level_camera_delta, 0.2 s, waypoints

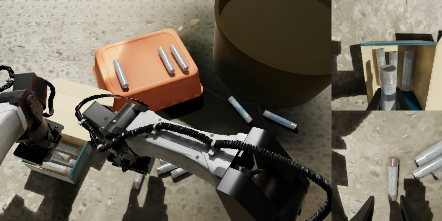R -68 647 232, -1 99 12, 96 4 -28, 38. L -293 630 253, -17 98 5, 31 0 95, 20. Camera 720, 1 86 51, 100 -1 0

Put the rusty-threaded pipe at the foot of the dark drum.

R509510500502501494501 L500500500500500500480
